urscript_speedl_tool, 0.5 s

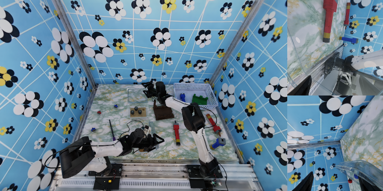R -2 727 684, -72 24 65, 17 97 -17, 77. L 96 777 254, 91 39 11, 38 -92 13, 76. Camera 896, 0 77 64, 100 0 0

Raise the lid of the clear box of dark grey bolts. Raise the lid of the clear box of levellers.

speedl(in_tool([0.008, 0.009, 0.009, 0.00, 0.00, 0.00]), a=5) # right
rq_move(51) # right
speedl(in_tool([0.003, 0.019, 0.002, -0.08, 0.01, 0.04]), a=5) # left
rq_move(50) # left
